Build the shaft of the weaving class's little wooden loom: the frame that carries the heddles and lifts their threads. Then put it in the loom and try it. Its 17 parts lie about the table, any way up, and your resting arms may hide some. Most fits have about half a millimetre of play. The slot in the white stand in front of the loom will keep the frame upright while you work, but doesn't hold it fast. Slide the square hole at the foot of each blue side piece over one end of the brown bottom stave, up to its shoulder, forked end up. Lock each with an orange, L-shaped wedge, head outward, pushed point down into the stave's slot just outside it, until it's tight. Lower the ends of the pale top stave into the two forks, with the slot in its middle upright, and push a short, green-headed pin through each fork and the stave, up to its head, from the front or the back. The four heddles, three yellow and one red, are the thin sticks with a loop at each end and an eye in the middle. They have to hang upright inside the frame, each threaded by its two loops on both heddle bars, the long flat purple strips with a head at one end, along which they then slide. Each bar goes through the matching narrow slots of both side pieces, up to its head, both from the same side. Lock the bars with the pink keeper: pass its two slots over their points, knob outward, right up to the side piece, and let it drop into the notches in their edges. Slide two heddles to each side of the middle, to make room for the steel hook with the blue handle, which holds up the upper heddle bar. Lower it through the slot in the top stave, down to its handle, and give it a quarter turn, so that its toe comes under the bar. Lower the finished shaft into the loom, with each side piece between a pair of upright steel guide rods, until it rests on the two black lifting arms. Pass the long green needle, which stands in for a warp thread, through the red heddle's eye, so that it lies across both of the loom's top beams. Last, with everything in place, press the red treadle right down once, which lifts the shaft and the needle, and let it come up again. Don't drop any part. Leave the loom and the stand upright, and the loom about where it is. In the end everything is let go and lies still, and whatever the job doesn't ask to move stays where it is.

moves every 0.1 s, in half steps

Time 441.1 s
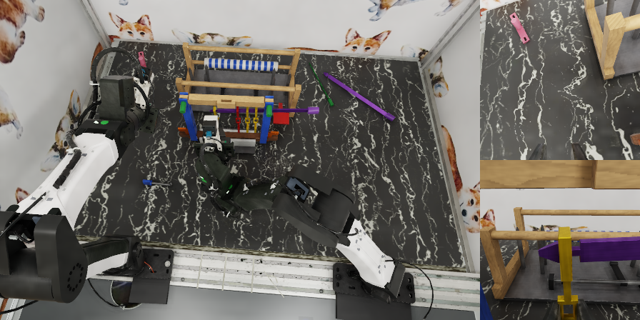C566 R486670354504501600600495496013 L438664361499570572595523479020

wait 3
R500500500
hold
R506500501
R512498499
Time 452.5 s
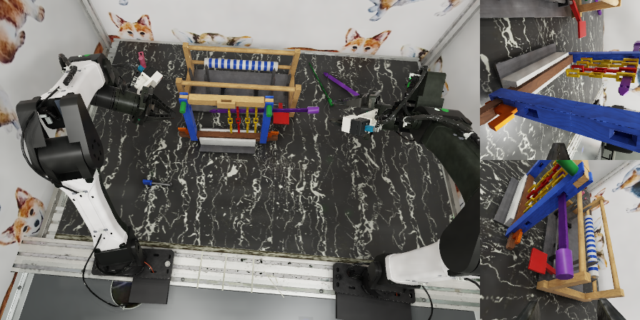C566 R557651348416538539498427568042 L458667356588547498547413487000

R499502496
R499502498
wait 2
R498496497500500500500 L500494497
R495492496500502497500 L501488494503500500500
R486492501 L504486495
R479494506500506497500 L508484497503498500500
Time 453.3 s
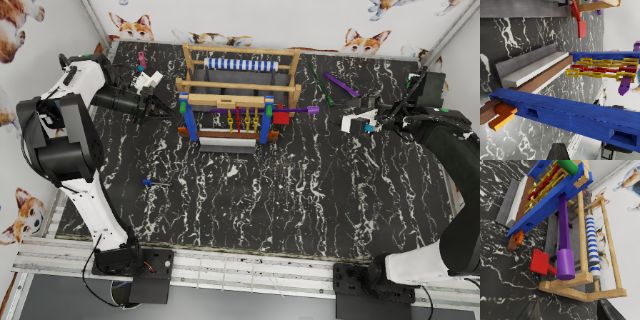C566 R557652348416538538499428569042 L458667356588547498547413487000

R469500509502508496500 L513486497
R466502511503510498500 L518488497
R469500516505510496500 L518490497
R476494521508508497500 L515492496
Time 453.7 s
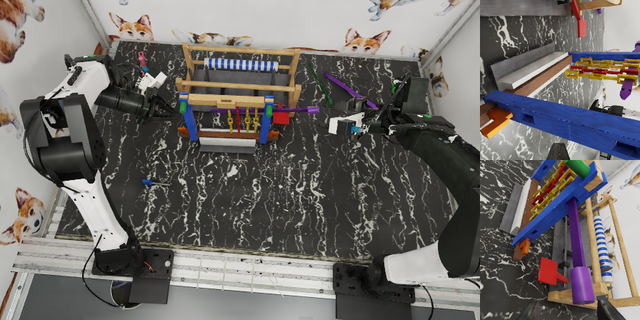C566 R551655348416539537500431573042 L460668356588547497547412488000

R482492522509506498500 L509490498
R486496521508506497500 L507488499504496499500
R488502517506506498500 L506486498
R489504516505504496500 L508486497
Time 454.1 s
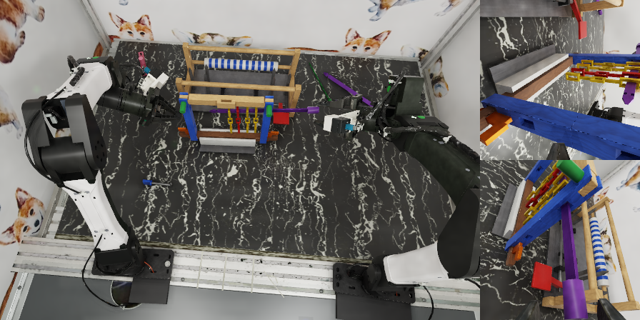C566 R548655349416538539501430572042 L461669356588547498547412489000

R489508516505502496500 L509486495
R488510517505502496500 L509484495504500499500
R487508515508500497500 L510482497
R490502513508502497500 L508482497
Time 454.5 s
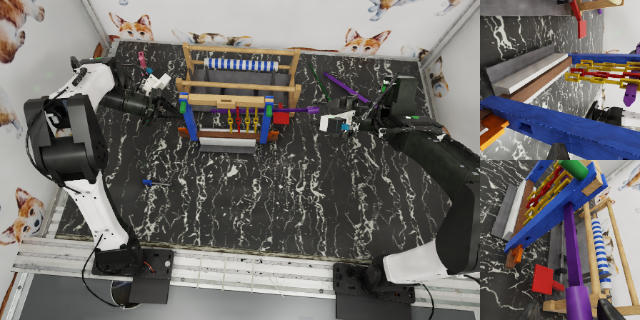C566 R547657350416538538501430572042 L463669356588547497546412489000

R496500511508502497500 L505482496
R497500510506502495494 L502482499
R499500508505502496494 L500482497
R499500508505502496500 L500482497
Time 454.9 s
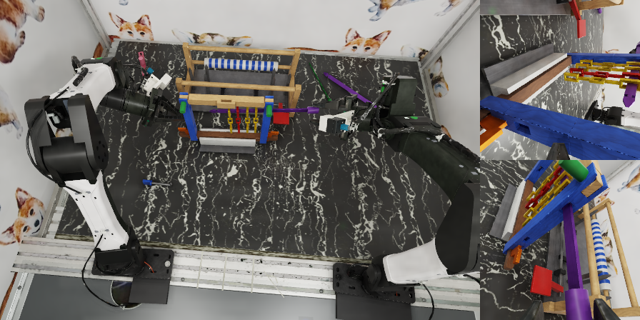C566 R547657350416538538501430571037 L463669356588547497546412489000

R499500508505502496500 L500484497
R499500508505502496500 L500482497
R499500508505502496500 L500482497
R499500508505502496494 L500482497
R499500508505502496494 L500482497
R499498506 L500482497
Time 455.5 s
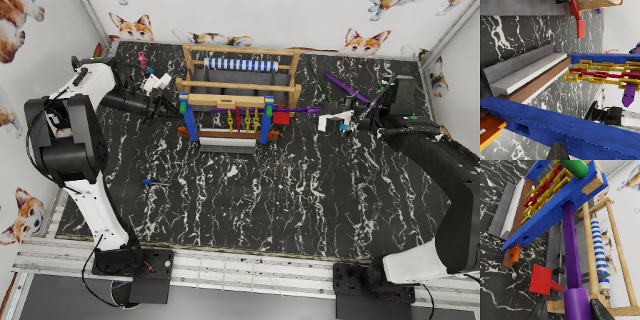C566 R546657351416538539501429571032 L463669356588547497546412488000

R499498506 L500486497
R500498503 L499492498
L500498500
R500498503502502499494
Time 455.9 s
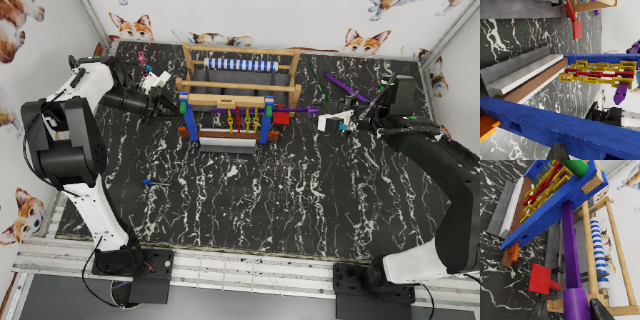C566 R546657351416538539501429570030 L463667356588547499546412487000

R500498503502502499494
hold
hold
hold
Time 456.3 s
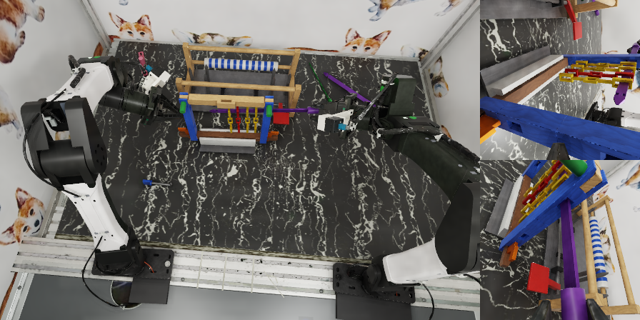C566 R546657351417538540501429570026 L463667356588547499546412487000

hold
R499498498500500500474
R499498498500500500474
R500498497500500500483
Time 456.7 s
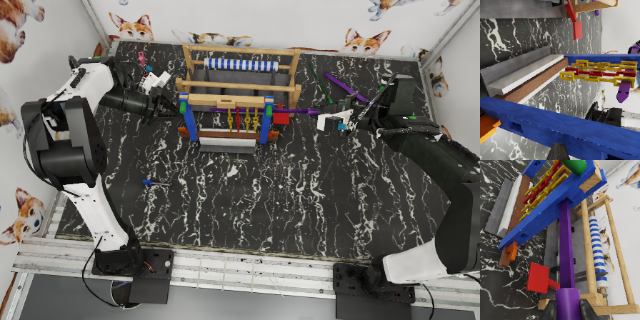C566 R546657352417539540501429570017 L463667356588547499546412487000

R500498497500500500484
R500498497500498500484
hold
hold
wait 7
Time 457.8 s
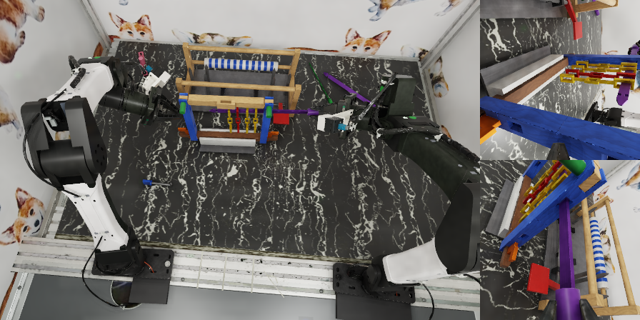C566 R546657351417538540500429570017 L463667355588547499546412487000

hold
hold
hold
hold
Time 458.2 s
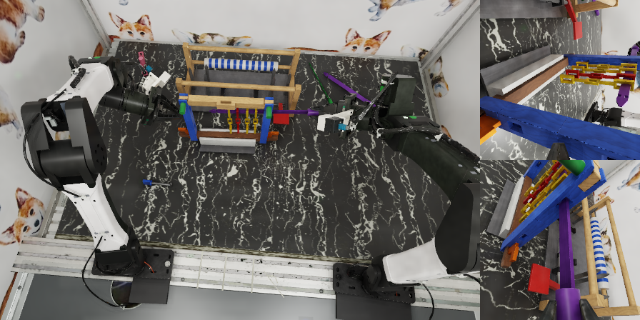C566 R546657351417539539500429570017 L463667355588547499546412487000

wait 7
R500498497
R500498500500500503490
R501498502501502504490
R502502499499504506490
R500508497499504508490
R500508497498504507490
R499506496
